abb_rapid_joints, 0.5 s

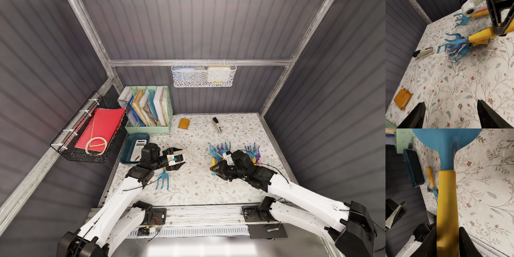R joints 41 60 35 -16 -19 74, 189 -55 137, 29 72 -63, -26 -57 -78, 24. L joints -16 55 35 -13 38 57, 251 119 188, 45 -79 -43, -84 -21 -49, 67. Camera -50 59 796, 63 -1 -78, -2 -100 -1
T_ROB_R: MoveAbsJ [41.2,60.0,34.6,-16.4,-19.4,74.3], vmax, fine, tool0;
T_ROB_R: g_MoveTo 24.4;
T_ROB_L: MoveAbsJ [-16.5,55.0,34.6,-13.1,37.9,57.0], vmax, fine, tool0;
T_ROB_L: g_MoveTo 67.3;

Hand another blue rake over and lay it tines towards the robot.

T_ROB_R: MoveAbsJ [34.1,61.1,24.0,38.6,-58.7,90.2], vmax, fine, tool0;
T_ROB_R: g_MoveTo 4.0;
T_ROB_L: MoveAbsJ [-22.6,55.3,30.0,14.2,58.0,95.6], vmax, fine, tool0;
T_ROB_L: g_MoveTo 68.0;
